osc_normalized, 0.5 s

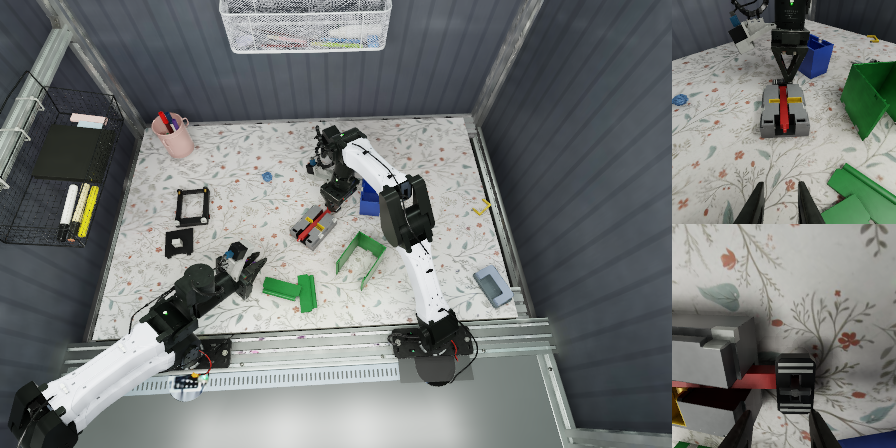R 394 -78 47, -12 18 -98, 73 -65 -21, 38. L 196 119 132, 68 -64 -35, -69 -72 -1, 22. Camera -146 -48 965, 46 -3 -89, -5 -100 0

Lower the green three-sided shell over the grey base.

[-0.357, -0.268, 0.278, 0.102, -0.159, -0.002, 0.47, 0.000, 0.000, 0.000, 0.000, 0.000, 0.000, 0.54]
